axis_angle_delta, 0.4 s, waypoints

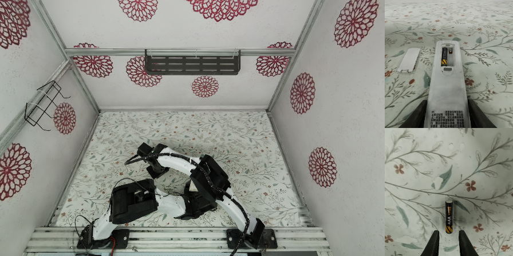R 288 105 26, 16 12 -98, 63 -78 0, 25. L 245 -81 14, 90 -9 -44, -9 -100 1, 49. Camera -127 -62 887, 64 0 -77, 0 -100 0

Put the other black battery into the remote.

right position: 0.2 0.2 -1.0; rotation: -0.19 0.06 -0.98 0.5; gripper: 2.6
left position: 0.2 0.2 0.0; rotation: 0.93 -0.32 -0.19 0.6; gripper: 0.6
